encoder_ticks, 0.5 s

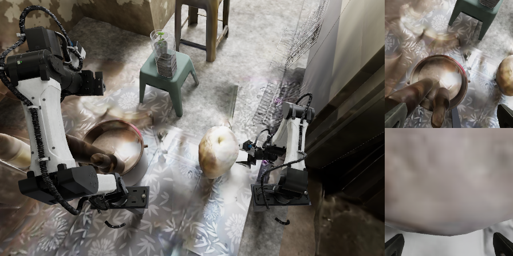R joints -16 176 63 22 -59 -95, 269 -227 66, 23 83 -51, 97 -24 4, 94. L joints 14 76 98 -83 7 11, 274 348 649, 49 0 -87, 2 -100 1, 94. Camera -158 30 1188, 47 0 -88, -2 -100 0
1864,4055,2767,2294,1372,971,94,2207,2916,3163,1101,2124,2175,94

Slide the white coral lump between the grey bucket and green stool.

1867,4068,2770,2278,1337,981,94,2207,2916,3163,1101,2124,2175,94
